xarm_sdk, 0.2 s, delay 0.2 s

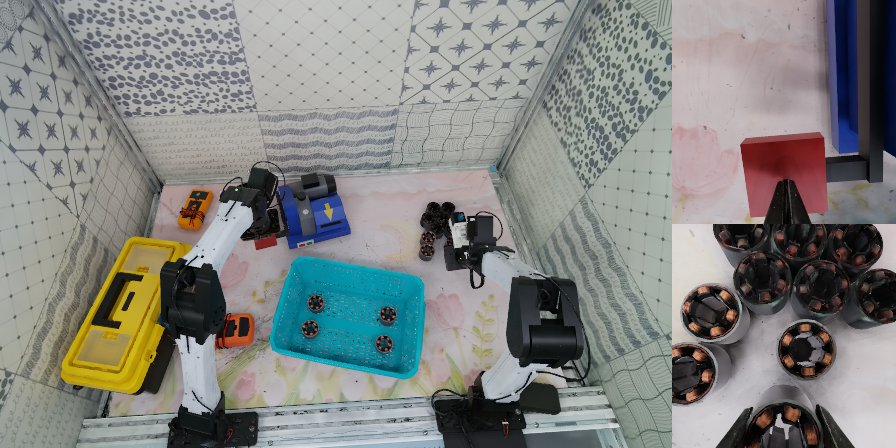R 399 -333 45, 51 2 -86, 8 -100 3, 42. L 466 199 114, 29 6 -95, 14 -99 -2, 2. Camera -108 22 995, 56 -2 -83, -6 -100 -1
right.set_servo_cartesian([399.2, -333.0, 45.1, 178.0, -30.9, 5.6])
right.set_gripper_position(389)
left.set_servo_cartesian([466.4, 199.1, 113.9, -179.1, -17.3, 7.6])
left.set_gripper_position(19)

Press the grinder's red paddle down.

right.set_servo_cartesian([402.6, -332.8, 26.1, 180.0, -28.4, 4.6])
right.set_gripper_position(286)
left.set_servo_cartesian([466.3, 199.1, 113.9, -179.0, -17.2, 7.6])
left.set_gripper_position(18)
